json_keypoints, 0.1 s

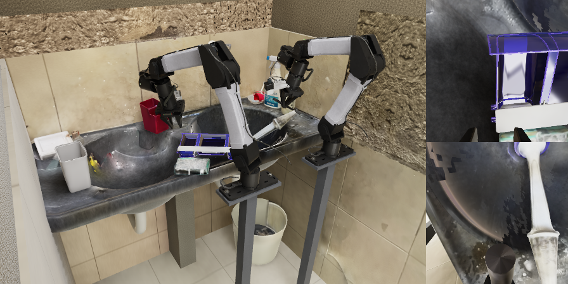R 233 -152 145, 20 14 -97, 94 -31 15, 8. L 345 286 116, 8 -25 -96, -62 -77 15, 30. Camera -682 735 663, 75 -45 -49, -51 -86 0
{"right": {"points": [208.4, -167.9, 261.0, 219.8, -147.2, 142.5, 246.1, -156.0, 146.8]}, "left": {"points": [336.2, 316.5, 232.1, 329.8, 267.2, 120.1, 360.9, 305.3, 112.6]}}

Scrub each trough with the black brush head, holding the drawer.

{"right": {"points": [204.0, -183.0, 237.2, 199.4, -183.3, 116.9, 218.8, -188.1, 117.8]}, "left": {"points": [336.2, 316.5, 232.0, 329.6, 266.9, 120.1, 361.0, 305.5, 112.5]}}
